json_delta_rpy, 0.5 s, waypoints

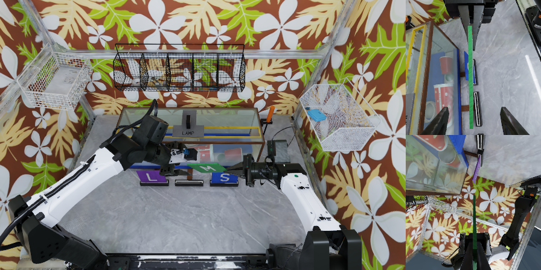R 264 -140 231, 19 93 -31, -95 10 -30, 4. L 257 -11 282, 12 -73 -68, -95 11 -29, 56. Camera -118 -54 895, 63 0 -77, -1 -100 0

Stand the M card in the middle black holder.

{"right": {"rotation": {"roll": -0.1, "pitch": -0.1, "yaw": 0.0}, "grip": 0.00}, "left": {"position": {"x": 7.1, "y": -11.4, "z": -16.2}, "rotation": {"roll": 0.5, "pitch": -0.5, "yaw": 1.6}}}
